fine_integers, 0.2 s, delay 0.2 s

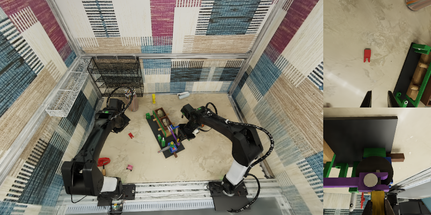R 249 -54 124, -22 47 -85, -91 -41 1, 15. L 323 274 188, 39 -4 -92, 64 -70 30, 20. Camera -111 61 889, 62 -2 -78, -3 -100 0
24898,-5397,12351,-23263,15151,6592,1518,32305,27378,18783,26835,11093,5180,2032

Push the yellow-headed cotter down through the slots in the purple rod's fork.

24814,-5507,12487,-23263,15185,6707,2900,32297,27380,18781,26833,11085,5190,2046
